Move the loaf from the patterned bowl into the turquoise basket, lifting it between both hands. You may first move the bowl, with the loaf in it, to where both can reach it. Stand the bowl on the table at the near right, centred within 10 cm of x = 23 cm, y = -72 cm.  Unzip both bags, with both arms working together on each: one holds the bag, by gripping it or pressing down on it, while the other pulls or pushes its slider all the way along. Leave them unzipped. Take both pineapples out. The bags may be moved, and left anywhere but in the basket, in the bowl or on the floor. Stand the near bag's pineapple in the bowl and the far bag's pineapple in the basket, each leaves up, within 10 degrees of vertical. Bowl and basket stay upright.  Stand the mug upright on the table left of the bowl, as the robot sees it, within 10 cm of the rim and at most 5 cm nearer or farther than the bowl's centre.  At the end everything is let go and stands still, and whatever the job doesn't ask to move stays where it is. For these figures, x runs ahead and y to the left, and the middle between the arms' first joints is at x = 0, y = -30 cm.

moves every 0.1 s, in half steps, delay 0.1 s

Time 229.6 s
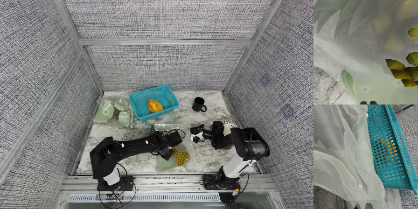C551 R552705366415526545502416554005 L510705325516598514577497436007

R489506475494486504496 L477442558503472493507
R489506475494488504496 L475440561502468490507
R491508476494488504496 L477442558504470491500
R491508476494488504496 L475442566505466489506
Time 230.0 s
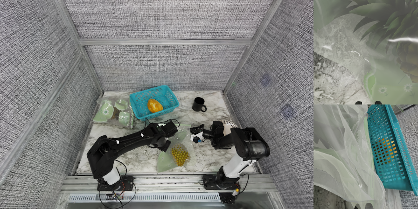C551 R552705366414526544502416554004 L506699334517597516586494449014

R491506476494488504496 L475446567505464489506
R491508476494488504496 L479456556504472491500
R490506478494488504496 L478464565504468491500
R490506478494488504496 L478474569501468492500
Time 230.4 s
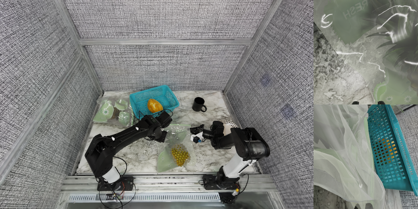C551 R551705366414526544502416554004 L503694343518596520592490463019

R490506478494488504496 L474482583501462492508
R490506478494490504496 L471492594501460492508
R490506478494490504496 L472498593501460492508
R492506479494490504496 L479498587504464491500
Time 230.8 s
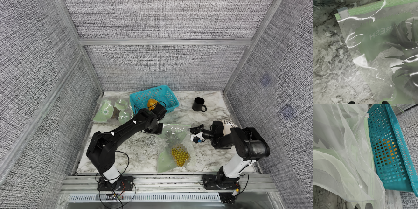C551 R551705366414526543501416554004 L497694355517596521598487483029

R492506479494490504496 L489492569506472492500
R493506482494492504496 L497496562508478492500
R493506482496492505496 L499502556508482492500
R494506484496492505496 L499506556508484492500
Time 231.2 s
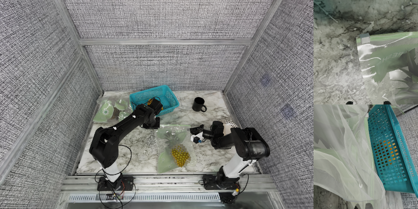C551 R551705365413526542501416554004 L495695362517596523599484495030

R494506484496492505496 L499502546507488494500
R492506483496492505496 L504502537508492497500
R494506484496492505496 L507504529508494497500
R494506484496494505496 L508506527508496497500
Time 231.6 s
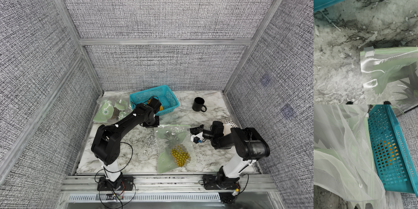C551 R551705365413526542501416554004 L495697366517595524598483499030

R494506484496494505496 L506512527505496498500
R494506484497494503496 L503518523
R494506484497494503496 L502522521
R494506484497494503496 L498520519
